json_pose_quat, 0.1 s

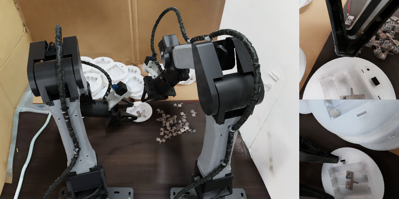R 311 20 69, 11 53 -84, 37 -81 -46, 19. L 295 69 27, 25 -87 -42, -96 -27 -1, 55. Camera -255 -8 719, 66 2 -75, 1 -100 -1
{"right": {"position": [0.311, 0.020, 0.069], "rotation": [0.260, -0.946, -0.165, -0.103], "gripper": 0.019}, "left": {"position": [0.295, 0.069, 0.027], "rotation": [0.323, 0.672, -0.508, 0.432], "gripper": 0.055}}

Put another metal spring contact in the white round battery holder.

{"right": {"position": [0.309, -0.021, 0.084], "rotation": [0.193, -0.967, -0.146, -0.085], "gripper": 0.022}, "left": {"position": [0.293, 0.073, 0.016], "rotation": [0.312, 0.687, -0.512, 0.410]}}
